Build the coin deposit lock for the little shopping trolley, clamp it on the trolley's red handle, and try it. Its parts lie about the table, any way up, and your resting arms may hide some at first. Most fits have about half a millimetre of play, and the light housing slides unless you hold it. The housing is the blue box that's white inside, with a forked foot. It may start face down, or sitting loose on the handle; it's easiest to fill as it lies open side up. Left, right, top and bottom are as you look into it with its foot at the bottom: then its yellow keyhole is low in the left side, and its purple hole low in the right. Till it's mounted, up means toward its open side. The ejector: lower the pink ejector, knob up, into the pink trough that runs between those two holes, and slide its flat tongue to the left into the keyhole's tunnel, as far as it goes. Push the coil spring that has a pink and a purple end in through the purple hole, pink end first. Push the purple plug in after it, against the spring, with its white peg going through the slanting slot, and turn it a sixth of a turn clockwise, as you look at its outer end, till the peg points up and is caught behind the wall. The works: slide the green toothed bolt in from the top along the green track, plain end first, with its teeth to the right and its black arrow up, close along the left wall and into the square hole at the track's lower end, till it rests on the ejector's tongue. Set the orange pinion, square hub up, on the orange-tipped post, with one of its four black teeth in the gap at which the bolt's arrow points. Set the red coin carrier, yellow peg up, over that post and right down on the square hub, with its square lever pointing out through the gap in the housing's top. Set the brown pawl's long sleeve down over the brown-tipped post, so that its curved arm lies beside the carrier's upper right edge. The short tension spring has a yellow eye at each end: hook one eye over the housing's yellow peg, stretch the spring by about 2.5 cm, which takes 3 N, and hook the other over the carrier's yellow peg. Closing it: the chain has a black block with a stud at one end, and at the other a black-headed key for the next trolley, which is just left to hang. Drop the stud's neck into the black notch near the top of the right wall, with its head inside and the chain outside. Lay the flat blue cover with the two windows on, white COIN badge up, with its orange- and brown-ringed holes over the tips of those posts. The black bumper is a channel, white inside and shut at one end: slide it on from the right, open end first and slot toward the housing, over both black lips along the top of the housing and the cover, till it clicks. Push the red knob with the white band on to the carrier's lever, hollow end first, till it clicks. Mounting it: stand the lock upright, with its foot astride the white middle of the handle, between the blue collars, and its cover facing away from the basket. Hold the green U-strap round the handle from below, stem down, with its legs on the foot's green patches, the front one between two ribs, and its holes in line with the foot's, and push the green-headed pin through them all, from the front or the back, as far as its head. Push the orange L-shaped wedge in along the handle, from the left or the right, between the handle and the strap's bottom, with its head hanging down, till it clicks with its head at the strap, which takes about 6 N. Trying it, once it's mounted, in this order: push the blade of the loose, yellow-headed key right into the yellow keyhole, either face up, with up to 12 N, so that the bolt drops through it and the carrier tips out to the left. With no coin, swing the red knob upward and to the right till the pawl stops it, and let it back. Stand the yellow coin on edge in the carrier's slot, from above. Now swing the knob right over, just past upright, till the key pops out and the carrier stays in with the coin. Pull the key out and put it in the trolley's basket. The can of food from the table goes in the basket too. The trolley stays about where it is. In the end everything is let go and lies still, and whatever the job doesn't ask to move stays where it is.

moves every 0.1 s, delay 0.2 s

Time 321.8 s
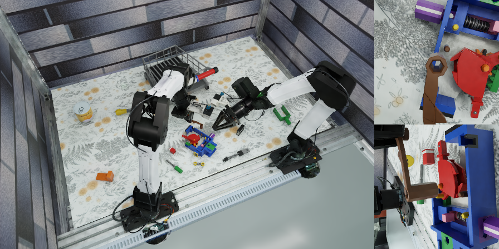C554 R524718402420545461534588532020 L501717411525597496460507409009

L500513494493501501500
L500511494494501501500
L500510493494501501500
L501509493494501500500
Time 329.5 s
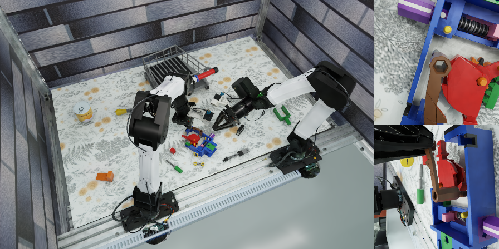C554 R524718402420545461534588532020 L501723408526596494465503406009

L500502500
L500502500
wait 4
L501503501498501502500
L502504501498502503500
L501502500497501504500
L500498499497500506500
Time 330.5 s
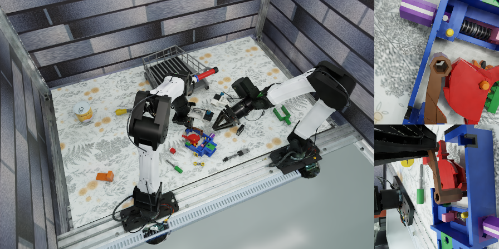C554 R524718402420545461534588532020 L501724408527596493465503406009

L501495501499500504500
L503495503
L504497504501501501500
L505497505
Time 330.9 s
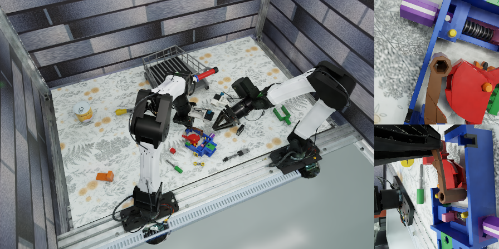C554 R524718402420545461534588532020 L501724408525596491466500406009

L506497505
L504497503502502501500
L501496501503502501500
L499495499503502501500
L499495499503502501500
L497495499503502501500
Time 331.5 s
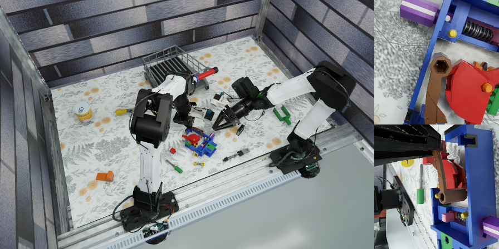C554 R524718402420545461534588532020 L501725408525596490466499406009

L495494498503502501500
L496494500502502501500
L498495502501502501500
L498494503
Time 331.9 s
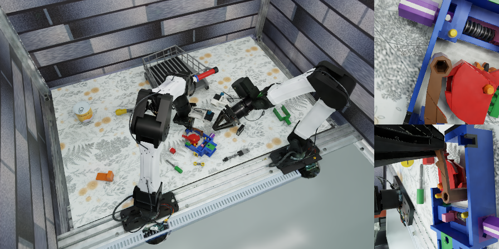C554 R524718402420545461534588532020 L501726408525596491466500406009

L498494504
L499495502
L499495500502502501500
L500496499
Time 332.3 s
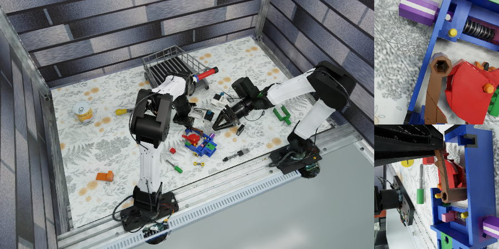C554 R524718402420545461534588532020 L501725408525596491466500406009

L500495498
L500496498502501501500
L499496499501500501500
L499495499
L500494499
L499494499
